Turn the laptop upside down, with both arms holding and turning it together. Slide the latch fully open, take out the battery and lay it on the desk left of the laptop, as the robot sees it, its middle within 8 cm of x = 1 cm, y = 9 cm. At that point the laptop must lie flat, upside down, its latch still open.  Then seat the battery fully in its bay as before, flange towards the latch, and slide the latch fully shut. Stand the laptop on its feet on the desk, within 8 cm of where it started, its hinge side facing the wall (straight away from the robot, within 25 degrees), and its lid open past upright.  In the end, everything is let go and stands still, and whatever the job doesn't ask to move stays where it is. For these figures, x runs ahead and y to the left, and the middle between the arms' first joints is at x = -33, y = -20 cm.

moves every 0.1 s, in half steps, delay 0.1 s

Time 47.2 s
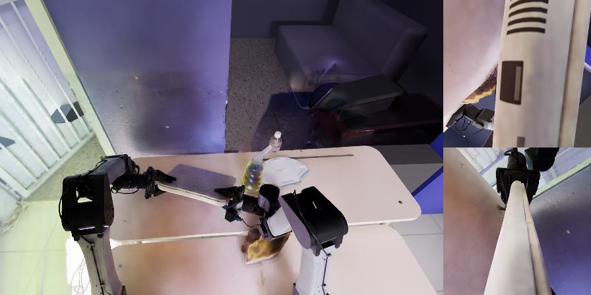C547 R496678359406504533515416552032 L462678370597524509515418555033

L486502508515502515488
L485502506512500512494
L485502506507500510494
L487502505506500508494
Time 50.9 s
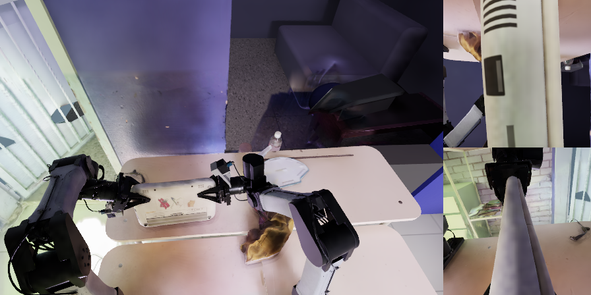C547 R483661352401508488490516598033 L447660346585550516476509597034

R492524553444542487500 L497528549454468452500
R494532553444542487500 L499532548456470453500
R495538550444540487500 L500536546458472457504
R497544549443538488500 L502538545459472459500
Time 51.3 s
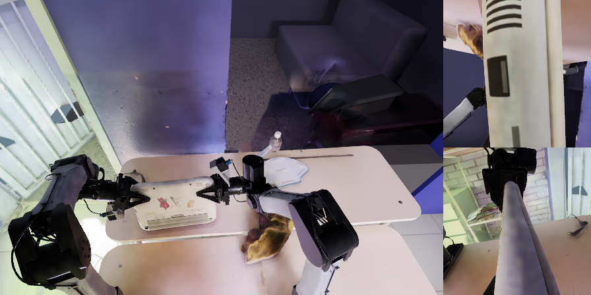C547 R482662353401508493494522597033 L446662348587546516473518595036

R496548547443538488500 L502542540457474460500
R495552545442536486500 L502548536455476461504
R497556543441536484500 L504552535453476461500
R496560541439536485500 L503558532451478462500
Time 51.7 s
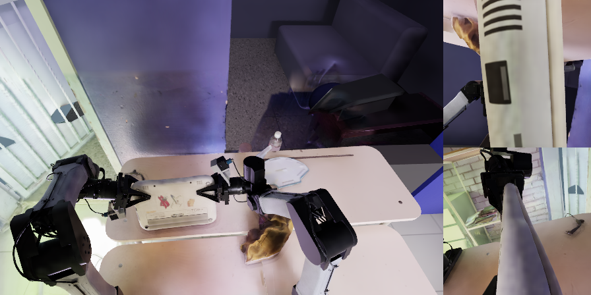C547 R482662355400507496498527596034 L446662350589542518470522593039

R495562539444534485500 L504560524453480466504
R496562536445532484500 L505558522454482468500
R495560535447530483500 L505558517457484471500
R494560533450530484500 L504556514458486472500
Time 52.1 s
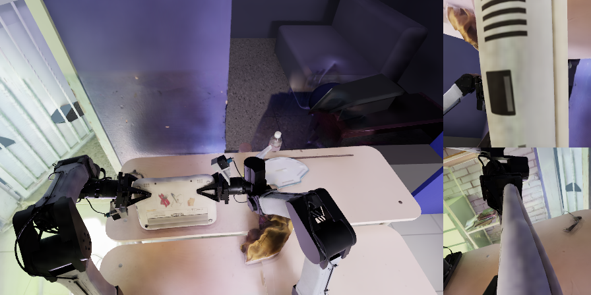C547 R482662356400507498500530595034 L446663352590540520469525592040

R494558531452528484500 L505556511459486474504
R494558531452528484500 L505556511459486474500
R494558531452528484500 L505556511461486475500
R494558531454528485500 L505556511462488477500
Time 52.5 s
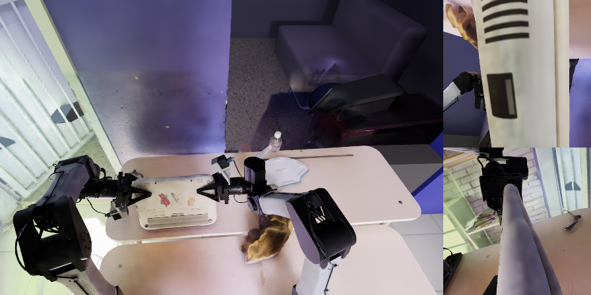C547 R483663356400507498501532595033 L446663353590538521468527591041

R495556528456526484500 L505554507463490479500
R494556527457526486500 L504554505464492481500
R494556527459526485500 L503554503464494483500
R492556527459526485500 L505552502464494483504
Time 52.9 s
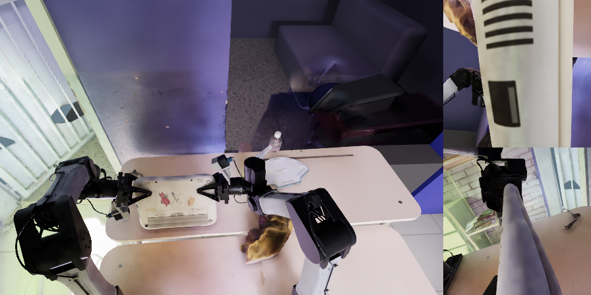C547 R483663356400507499501534594033 L446663354591536522467529590042

R492556527459524485500 L505552502465494484500
R494556527459524485500 L505552502465494484500
R494556527459524485500 L504552500466494486500
R492554527461524484500 L504552500466494486500
